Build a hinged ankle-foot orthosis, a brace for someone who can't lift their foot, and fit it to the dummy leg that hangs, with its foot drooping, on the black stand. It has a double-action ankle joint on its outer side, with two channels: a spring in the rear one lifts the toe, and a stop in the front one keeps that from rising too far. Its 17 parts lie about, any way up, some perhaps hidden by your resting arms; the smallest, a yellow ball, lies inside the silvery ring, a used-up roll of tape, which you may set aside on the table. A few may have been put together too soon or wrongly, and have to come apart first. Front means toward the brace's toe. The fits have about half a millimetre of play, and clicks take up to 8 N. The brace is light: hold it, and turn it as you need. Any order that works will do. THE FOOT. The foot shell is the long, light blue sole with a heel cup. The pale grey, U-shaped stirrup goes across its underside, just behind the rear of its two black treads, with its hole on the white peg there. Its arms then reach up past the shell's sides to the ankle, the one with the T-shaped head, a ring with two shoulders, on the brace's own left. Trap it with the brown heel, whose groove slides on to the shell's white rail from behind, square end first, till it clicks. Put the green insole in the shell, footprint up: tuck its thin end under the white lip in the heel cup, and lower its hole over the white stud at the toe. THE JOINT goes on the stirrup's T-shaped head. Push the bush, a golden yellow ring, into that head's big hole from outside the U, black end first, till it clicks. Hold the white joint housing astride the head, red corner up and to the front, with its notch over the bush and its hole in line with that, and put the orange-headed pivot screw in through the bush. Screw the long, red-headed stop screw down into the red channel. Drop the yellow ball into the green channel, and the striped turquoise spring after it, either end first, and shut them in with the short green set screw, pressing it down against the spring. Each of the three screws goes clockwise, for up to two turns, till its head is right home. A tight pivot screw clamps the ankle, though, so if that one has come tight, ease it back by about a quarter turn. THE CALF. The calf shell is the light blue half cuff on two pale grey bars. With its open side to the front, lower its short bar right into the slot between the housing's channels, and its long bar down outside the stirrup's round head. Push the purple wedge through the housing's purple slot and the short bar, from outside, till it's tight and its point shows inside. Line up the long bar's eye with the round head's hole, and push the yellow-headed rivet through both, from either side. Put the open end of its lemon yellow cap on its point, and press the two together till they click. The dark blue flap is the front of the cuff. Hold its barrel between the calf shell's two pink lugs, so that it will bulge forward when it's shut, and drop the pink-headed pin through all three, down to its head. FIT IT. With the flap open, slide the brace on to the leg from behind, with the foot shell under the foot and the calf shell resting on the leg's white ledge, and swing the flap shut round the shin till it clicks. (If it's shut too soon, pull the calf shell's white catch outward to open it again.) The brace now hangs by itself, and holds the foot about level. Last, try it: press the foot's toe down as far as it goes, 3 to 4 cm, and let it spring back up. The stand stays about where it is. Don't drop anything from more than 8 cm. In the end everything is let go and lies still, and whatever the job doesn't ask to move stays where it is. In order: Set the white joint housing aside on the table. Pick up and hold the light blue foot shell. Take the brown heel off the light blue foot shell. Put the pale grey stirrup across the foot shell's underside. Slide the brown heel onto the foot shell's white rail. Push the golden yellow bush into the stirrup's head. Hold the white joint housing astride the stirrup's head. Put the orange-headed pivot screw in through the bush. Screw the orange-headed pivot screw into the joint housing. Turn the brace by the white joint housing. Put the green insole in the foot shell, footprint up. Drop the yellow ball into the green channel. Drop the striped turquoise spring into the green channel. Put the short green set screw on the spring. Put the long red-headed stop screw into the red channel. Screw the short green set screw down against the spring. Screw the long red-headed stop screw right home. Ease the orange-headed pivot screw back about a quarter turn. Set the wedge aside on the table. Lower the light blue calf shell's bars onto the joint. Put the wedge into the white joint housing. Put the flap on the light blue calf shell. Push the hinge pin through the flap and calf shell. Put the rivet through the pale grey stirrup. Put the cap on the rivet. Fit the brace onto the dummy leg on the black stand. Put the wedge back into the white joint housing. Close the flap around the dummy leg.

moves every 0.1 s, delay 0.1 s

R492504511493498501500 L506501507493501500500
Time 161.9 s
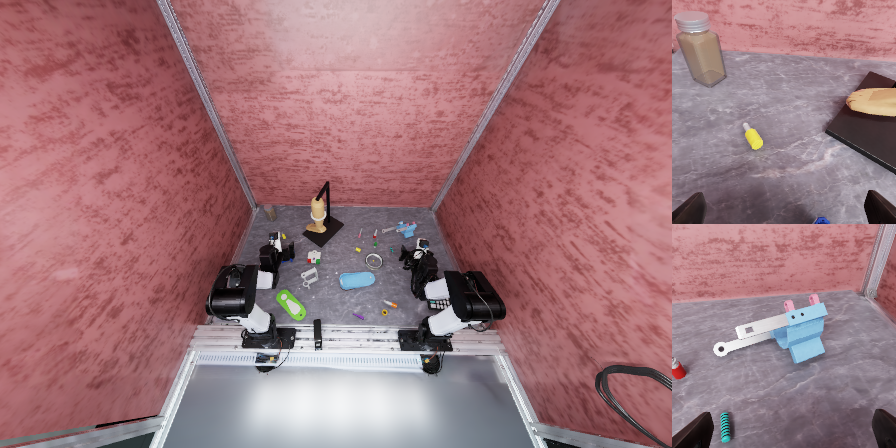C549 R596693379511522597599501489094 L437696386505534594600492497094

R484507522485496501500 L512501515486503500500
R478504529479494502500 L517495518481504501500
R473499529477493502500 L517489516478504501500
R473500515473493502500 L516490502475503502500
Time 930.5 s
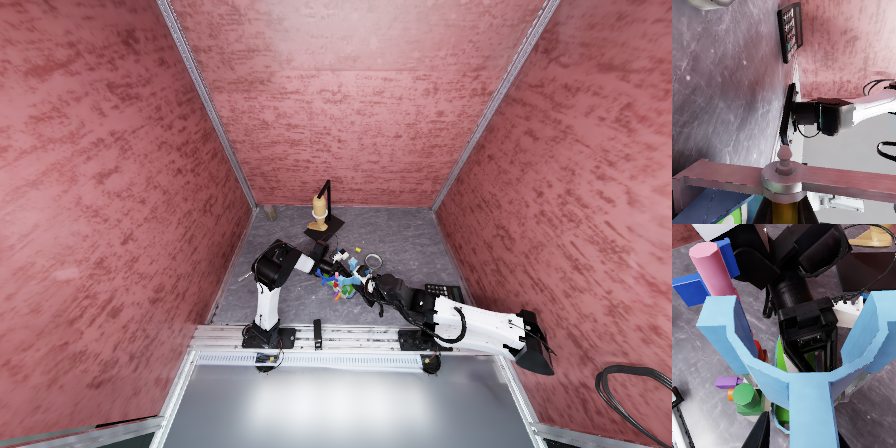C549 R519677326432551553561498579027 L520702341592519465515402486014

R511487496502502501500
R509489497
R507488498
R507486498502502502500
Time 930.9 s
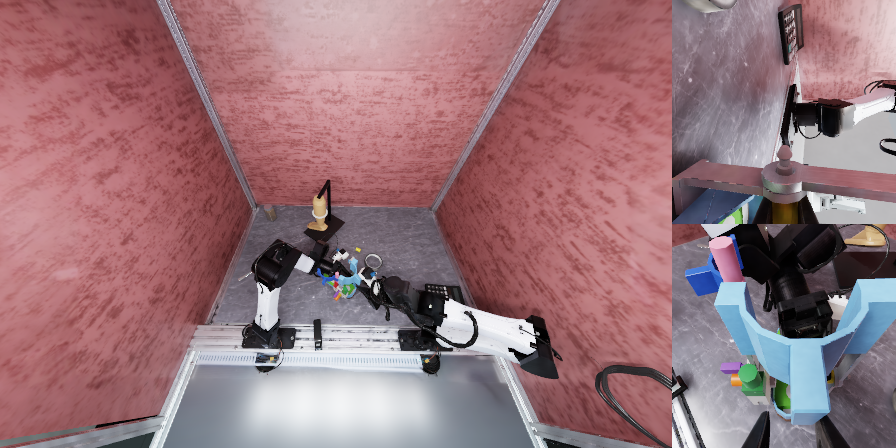C549 R522676324433551553560497580027 L520702341592519465515402486014

R506484498502502503500
R506483500502503503500 L500498498
R507482501502504503500 L500497496
R507481503503505503500 L500497496
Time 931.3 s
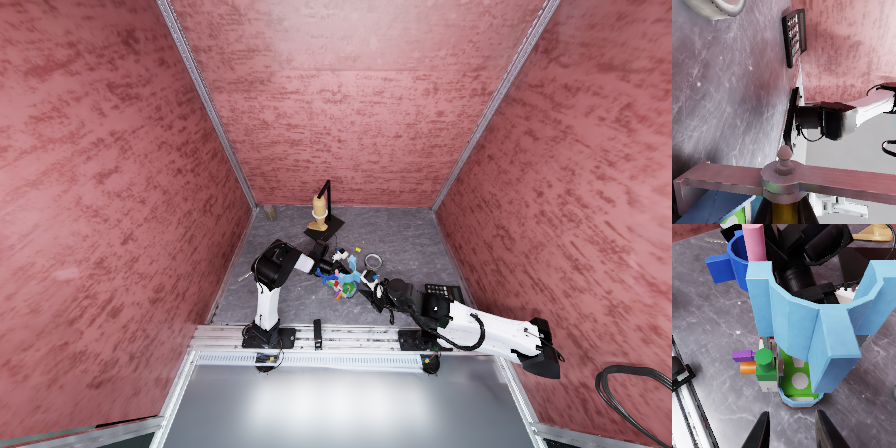C549 R524675321431553550558498581027 L520703342592520467516402485014

R505482505503505504500 L500497496
R504484508503506504500 L500497496
R503485509503506503500 L500498496
R502485509504506503500 L500498496
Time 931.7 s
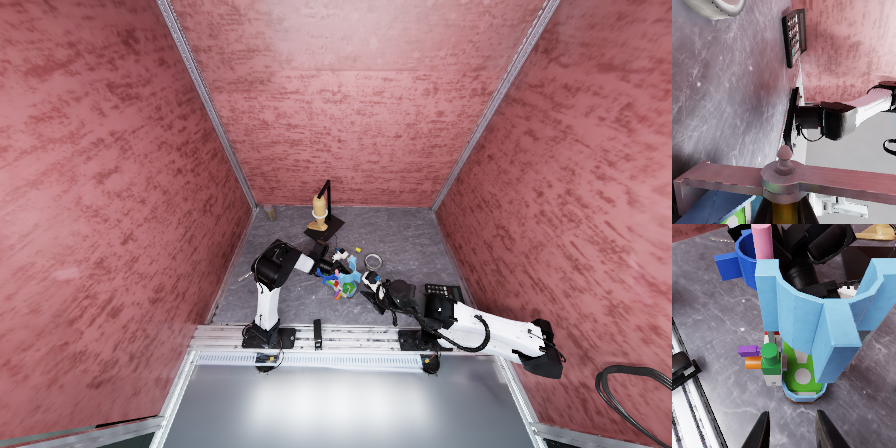C549 R525675319431553549557498582027 L520703342592520467516402486014

R502484510504506504500 L500498497
R501484510504506504500 L500498497
R501486509503505504500 L500498497
R501489507503504503500 L500499498
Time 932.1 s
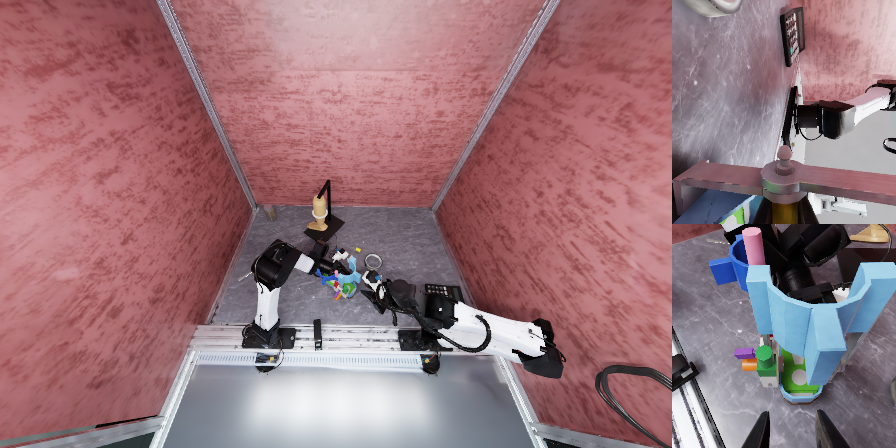C549 R525673320432551552560498580027 L520702341592519466515402486014

R501493505502503502500
R500496503
R499497502
R498498501
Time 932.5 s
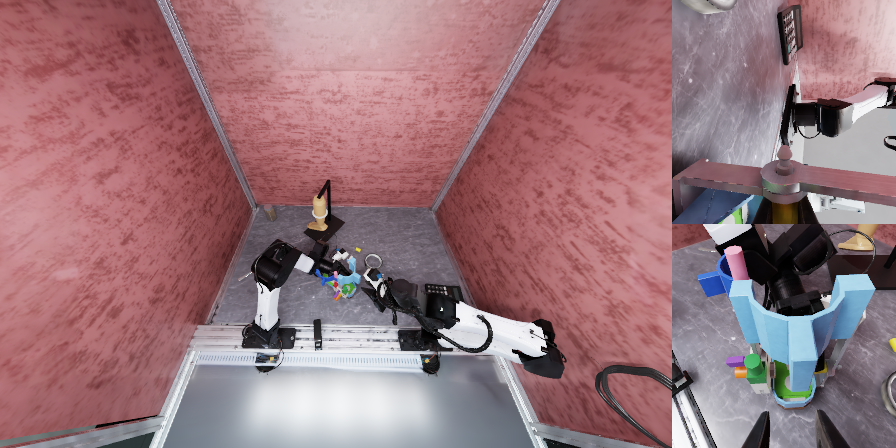C549 R526671322433550555562497579027 L520702341592518465514402486014

R498499500
hold
hold
hold
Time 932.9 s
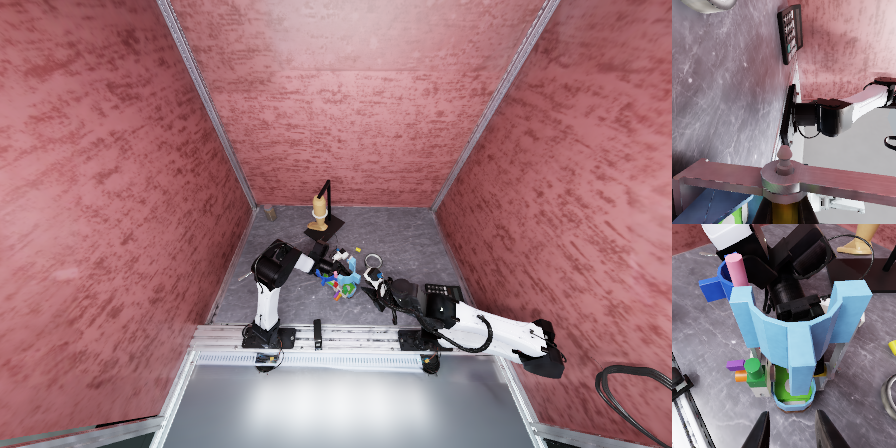C549 R525671322432549555562497578027 L520702341592518465514402486014

hold
R512500508
R525499517500501499500
R526500517
R519504518498498491511
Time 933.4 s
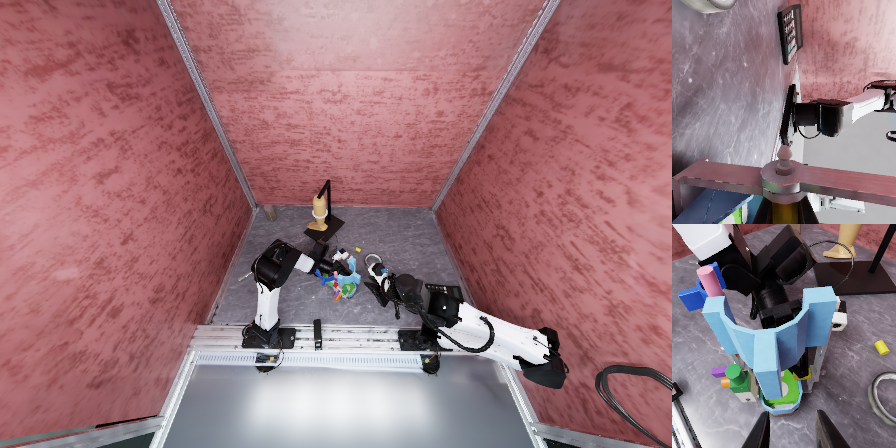C549 R532667329435545561568498573027 L520702341592518465514402486014

R510509521495497485511
R508511526494499483506
R507515529493499480500
R506518529492497477500
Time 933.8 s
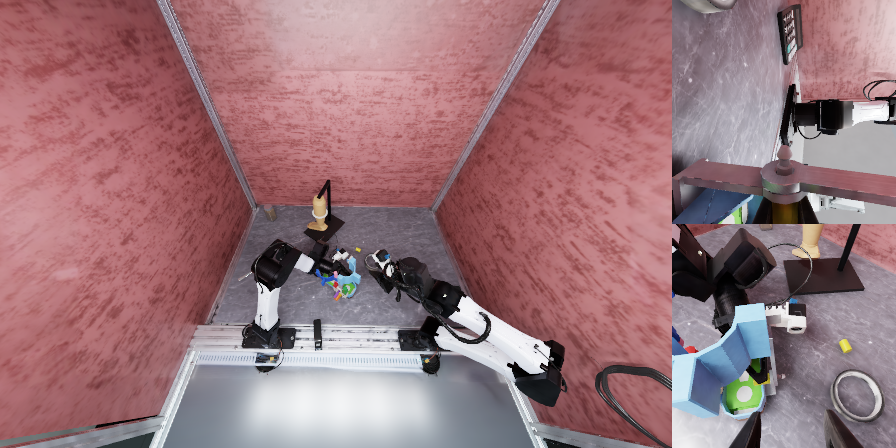C549 R536667339444555562571492570037 L520702341592518465514402486014

R504516522493496480500
R504520522492495479500
R507526522490495477500
R506520517491495481500
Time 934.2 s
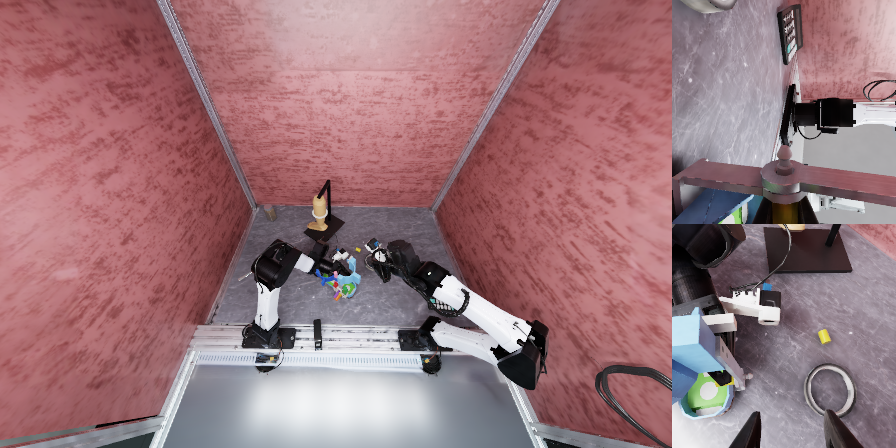C549 R536670351456568559569483571037 L520702341592518465514402486014

R508524518490495480500
R510529518488495479500
R510526517489495481500
R511531519487495482500
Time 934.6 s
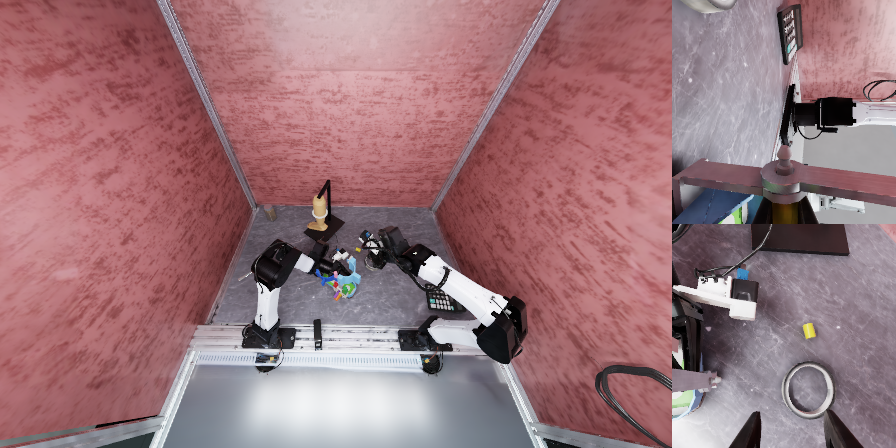C549 R536674361467578553564478573037 L520702341592518465514402486014

R513534518485495482500
R512534522485495482500
R509539521483494485500
R508542517482493487500
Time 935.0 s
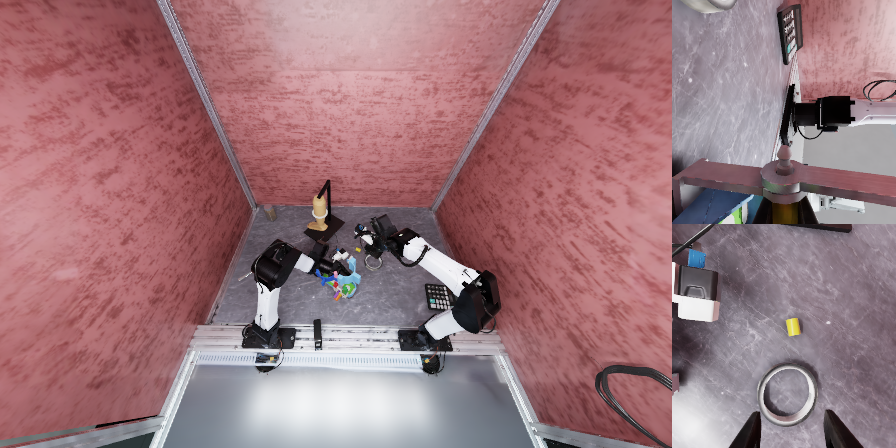C549 R538682372477586545560476577037 L520702341592518465514402486014

R507542517482493490500
R506535506484494492500
R502536503484493496500
R499536502484493498500
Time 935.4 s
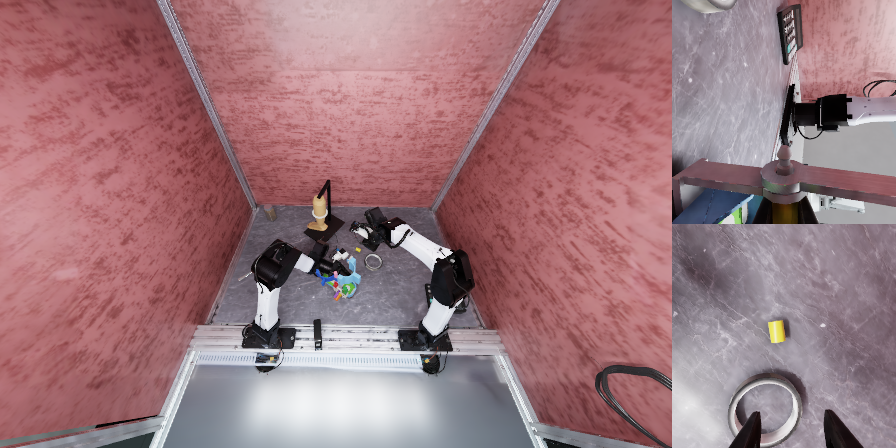C549 R539691381482592536556479580037 L520702341592518465514402486014

R497538505483493500500
R499539502483494500500
R499535496484495500500
R499529492486495501500
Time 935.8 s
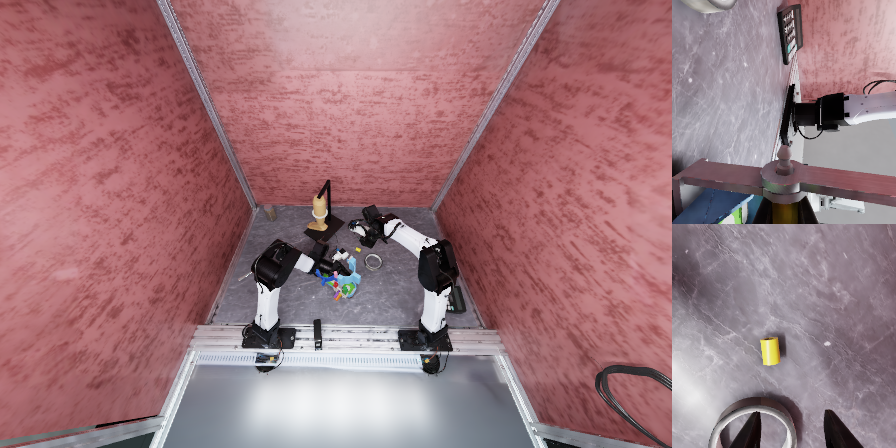C549 R537699388480594528554486583037 L520702341592518465514402486014

R499524490487495502500
R500523489488496501500
R501522488488496501500
R501521488488496501500
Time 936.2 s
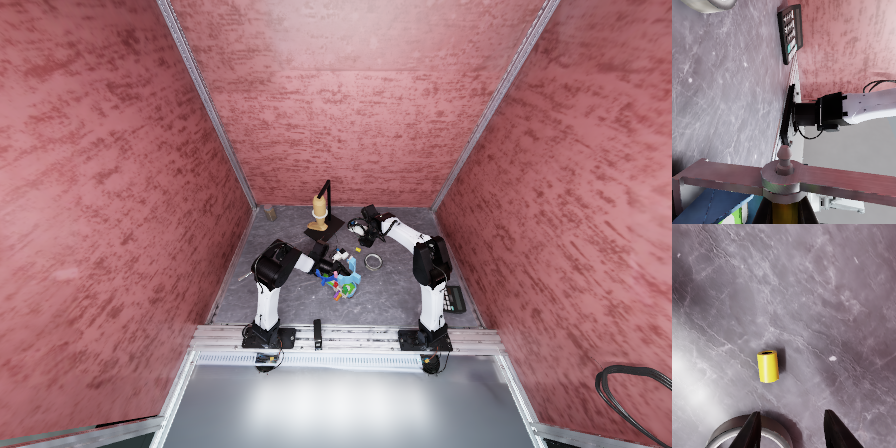C549 R536703390478594525553490584037 L520702341592518465514402486014

R501521487489496501500
R502520488489497501500
R502520487489497500500
R502518487489497500500
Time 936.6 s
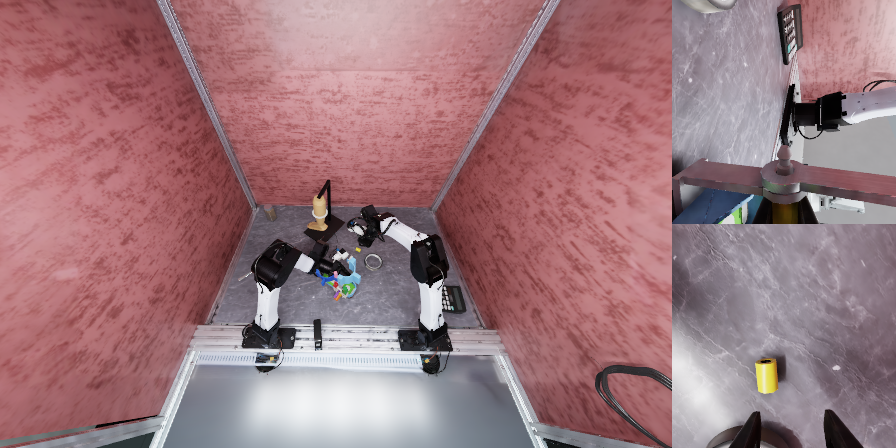C549 R535705391476594523552492585037 L520702341592518465514402486014

R503515485490497500500
R504514483490498500500
R504513482490498499500
R504513482490498499500
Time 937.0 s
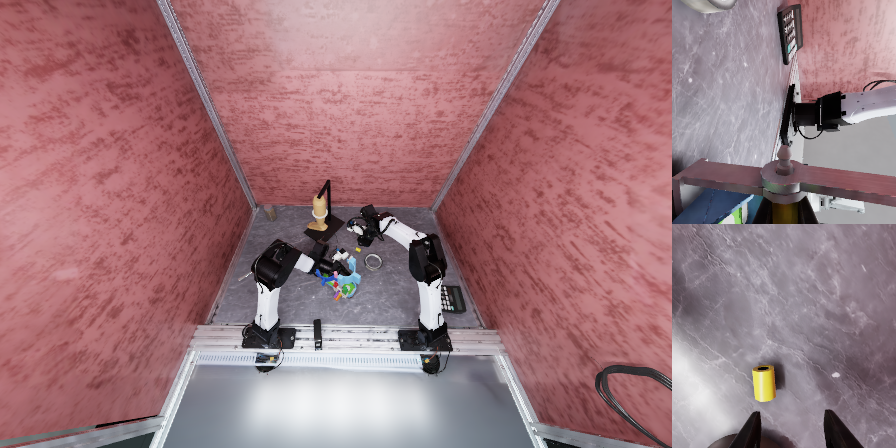C549 R534706392475594523552493585037 L520702341592518465514402486014

R504513482490498499500
R504513484491498499500
R504511487493499499500
R503507491495499499500
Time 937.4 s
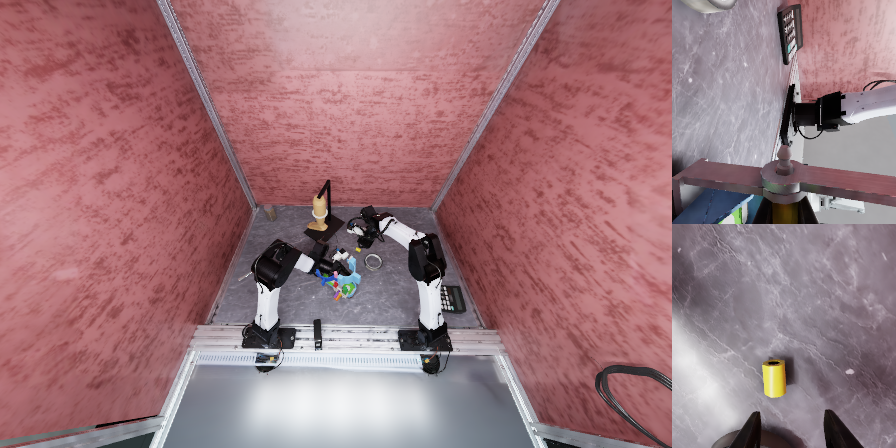C549 R535708389475595516551498586037 L520702341592518465514402486014

R502504494
R502503496
R501502498
hold
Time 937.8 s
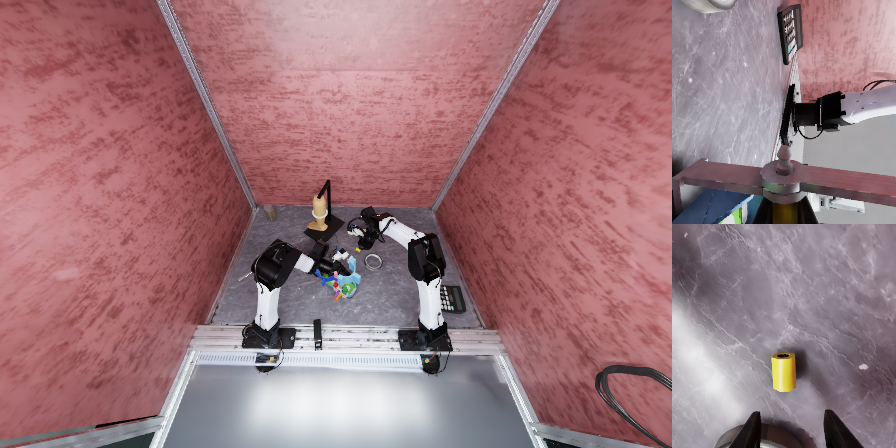C549 R535709388475596514550500587037 L520702341592518465514402486014

hold
R497509500500499500500
R494515500
R491520500500498500500
R490519500
R491512501
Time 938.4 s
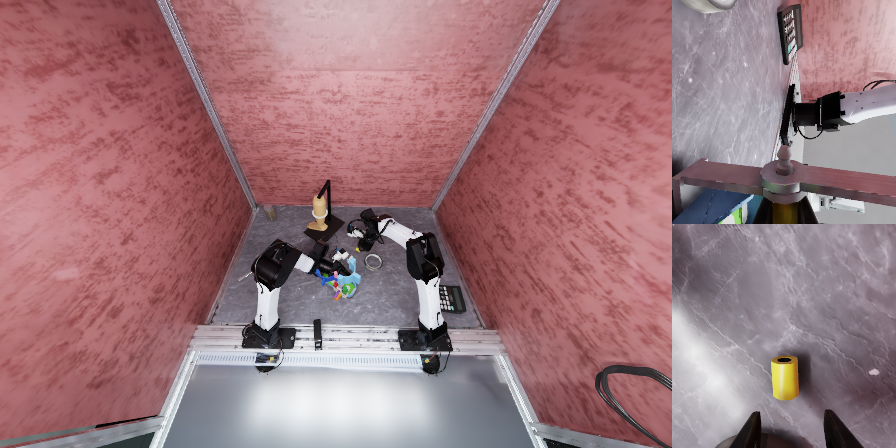C549 R535714387476596512550502587037 L520702341592518465514402486014

R490508502503498501500
R490507502503498501500
R490508502
R491510502
